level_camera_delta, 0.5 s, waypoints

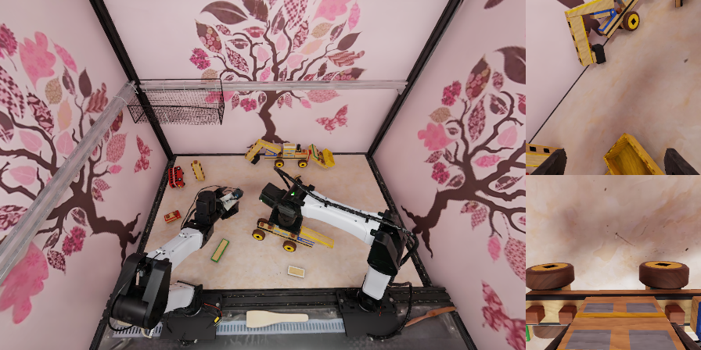R 77 742 358, -4 99 15, 94 8 -33, 63. L -135 737 489, 34 42 84, 61 58 -54, 71. Camera 887, 0 77 63, 100 0 0

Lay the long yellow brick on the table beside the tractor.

R475526503515485487486 L443502548489475479499
